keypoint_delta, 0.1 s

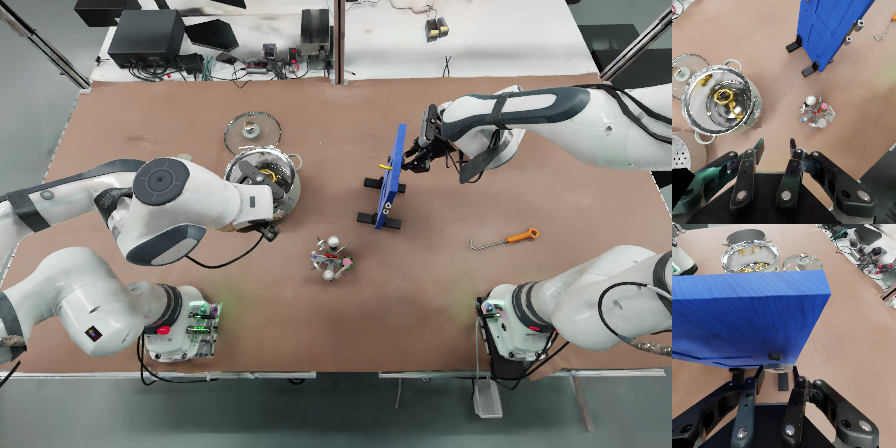R 222 746 493, -53 84 11, 20 0 98, 44. L -179 645 236, 16 97 19, 75 1 -66, 43. Camera 935, -1 94 35, 100 1 0

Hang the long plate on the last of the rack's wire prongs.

R519495492509501537492501458 L500500500504500497497500503
